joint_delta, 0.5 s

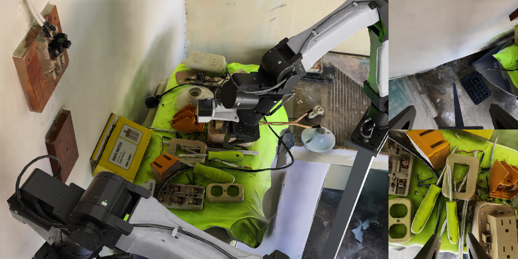R joints 57 104 79 -41 17 18, 267 -69 97, 43 16 -89, 55 -82 12, 35. L joints 12 76 98 -85 7 10, 271 442 297, 45 -2 -89, 1 -100 3, 92. Camera -142 705 1092, 36 -56 -74, -84 -54 0

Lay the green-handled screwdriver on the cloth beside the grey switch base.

R501548527449498483499
